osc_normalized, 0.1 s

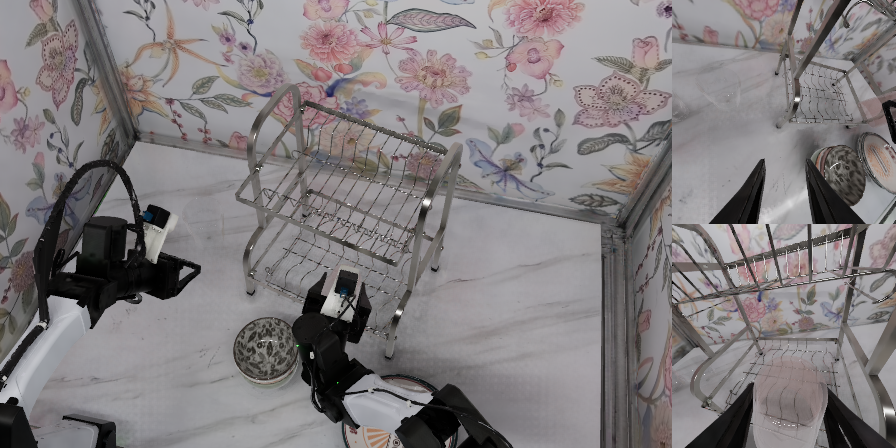R 350 -40 195, 99 4 -15, 1 -99 -17, 63. L 319 237 196, 66 -44 -60, -29 -90 33, 41. Camera -251 -175 1204, 58 14 -80, 24 -97 0

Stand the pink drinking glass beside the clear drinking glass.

[-0.057, 0.031, 0.023, 0.045, 0.004, 0.103, -0.24, -0.048, -0.061, 0.015, -0.024, -0.056, -0.050, 0.07]
